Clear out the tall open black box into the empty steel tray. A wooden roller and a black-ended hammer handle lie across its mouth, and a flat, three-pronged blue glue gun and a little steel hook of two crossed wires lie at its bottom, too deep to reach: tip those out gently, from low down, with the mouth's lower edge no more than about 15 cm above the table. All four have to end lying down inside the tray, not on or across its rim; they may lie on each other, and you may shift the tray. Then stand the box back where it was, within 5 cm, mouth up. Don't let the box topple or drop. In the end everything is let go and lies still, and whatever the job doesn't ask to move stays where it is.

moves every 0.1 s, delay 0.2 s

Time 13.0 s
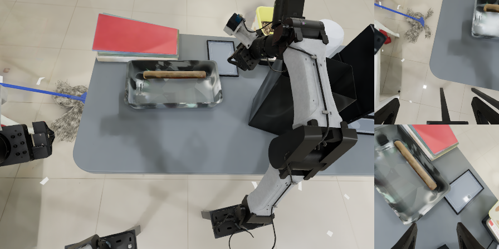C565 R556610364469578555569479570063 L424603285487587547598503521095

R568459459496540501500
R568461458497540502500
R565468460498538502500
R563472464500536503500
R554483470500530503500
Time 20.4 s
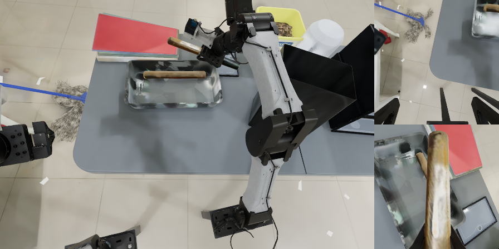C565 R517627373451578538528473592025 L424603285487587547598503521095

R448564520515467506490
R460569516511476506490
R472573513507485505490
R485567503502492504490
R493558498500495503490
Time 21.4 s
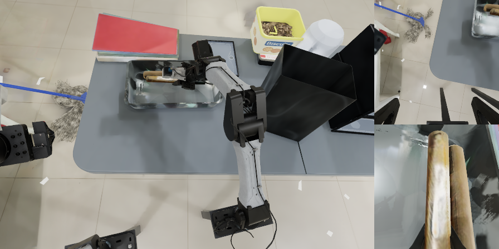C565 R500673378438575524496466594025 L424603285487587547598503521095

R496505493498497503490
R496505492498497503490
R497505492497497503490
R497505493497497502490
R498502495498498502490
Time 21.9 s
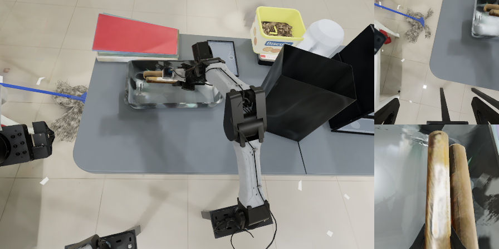C565 R499674378437574523495466594025 L424603285487587547598503521095

R499502496
R500503497
R501503498
R501504498
R502503499
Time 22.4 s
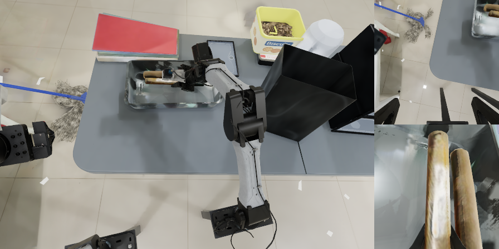C565 R499673377435573522494467594025 L424603285487587547598503521095

R501502500
hold
hold
hold
hold
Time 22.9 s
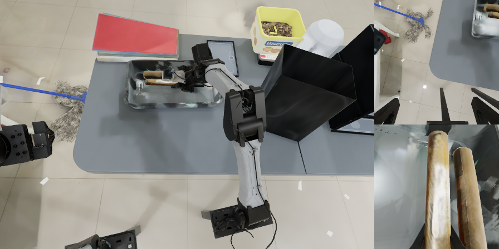C565 R499674376435573521494468595025 L424603285487587547598503521095

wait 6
R501499501501500500514
R501499501501500500514
R501499501501500500512
hold
hold
hold
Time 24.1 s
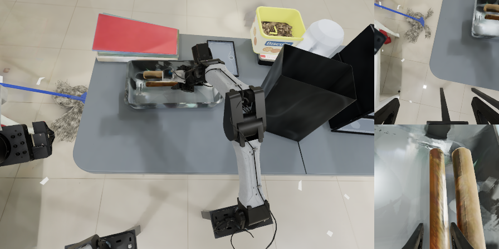C565 R499674377435573521494467594037 L424603285487587547598503521095

R503496494497500499500
R506491488495499498500
R511473484493500498500
R516453482492501498500
R530430485493509498500
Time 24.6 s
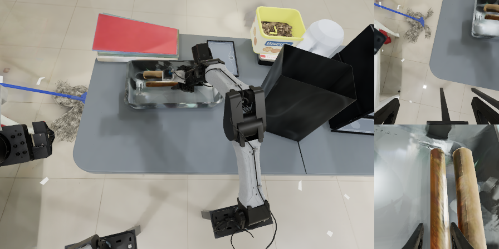C565 R499674374436575517493472596037 L424603285487587547598503521095

R542410490496517499500
R555402490497524500500
R561407488497528500500
R565422481494530500500
R566437476491532499500
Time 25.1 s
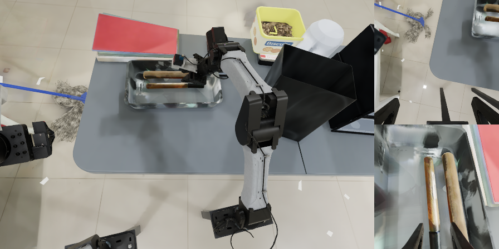C565 R516642372440575529514475596037 L424603285487587547598503521095

R566446472489533500500
R566447471490534500500
R567446469492535501500
R568444469494535501500
R569442469496536501500
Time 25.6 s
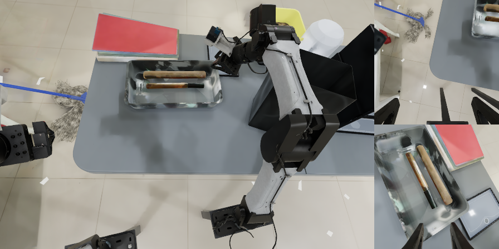C565 R540623366452577542547482586037 L424603285487587547598503521095

R569441469498537500500
R570445467499537500500
R570449464499537501500
R573456463500537500519
R576463463500537500519
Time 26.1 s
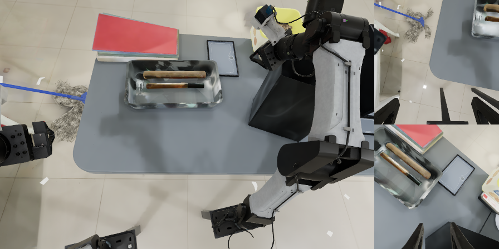C565 R571601356476577558583485554041 L424603285487587547598503521095

R577473462499537499510
R579479462498537499500
R579487462498536499500
R580492463497536499500
R578504467496534501500
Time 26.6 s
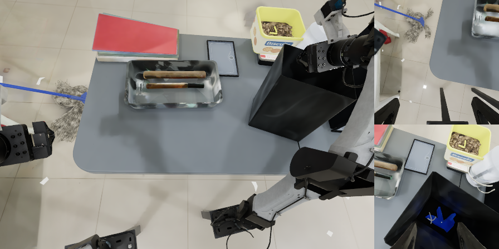C565 R603593344504578562598485512055 L424603285487587547598503521095

R575511470496532502500
R562518476495526503500
R551520480495522503500
R534514487497515502500
R523508490498510500500
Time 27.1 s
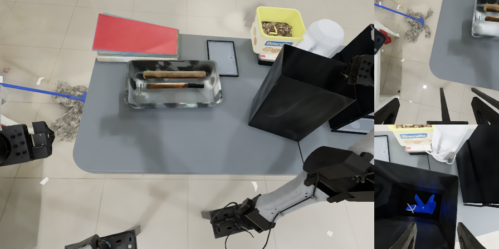C565 R628598334521582553597489478055 L424603285487587547598503521095

R514503494499506499500
R510502497499504499500
R508502499499504499500
R508502499499503499500
R508500498499503498500
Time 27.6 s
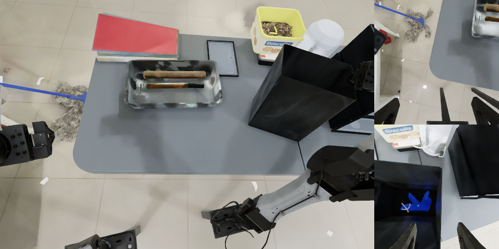C565 R631600333522583551596490475055 L424603285487587547598503521095

R507499498500503498500
R506498498500503498500
R504498499
R503498500
R502498500
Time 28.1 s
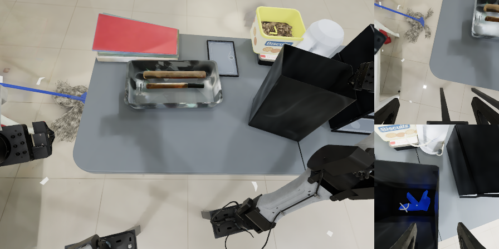C565 R633600332524584549596489473055 L424603285487587547598503521095

R501498501
hold
hold
hold
hold
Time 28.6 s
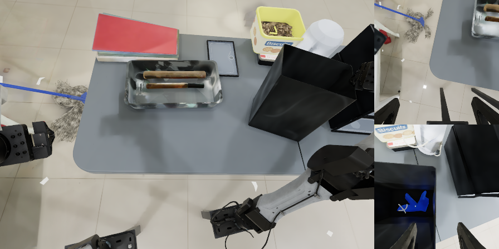C565 R633600332525583550595488472055 L424603285487587547598503521095

R496506497497500504500
R493513495493500507500
R505517510497500504500
R517521526500500500500
R516529526499500501500
R511534522498500502500
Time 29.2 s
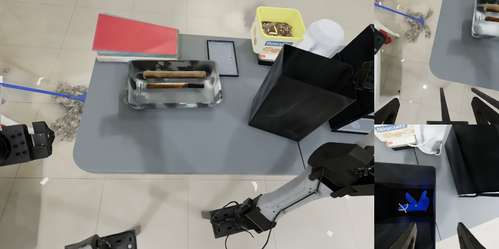C565 R635602334524584548595489471055 L424603285487587547598503521095

R501531512496499504500
R495525506495498504500
R494512505498498502460
R495509504498499502460
R495507503498499502463
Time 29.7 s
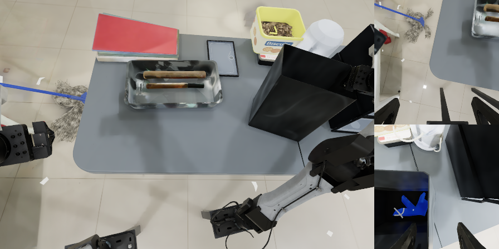C565 R638612338521587545595492471027 L424603285487587547598503521095

R495504503499499501484
R497504502
R497504501
R498504501
R498504501
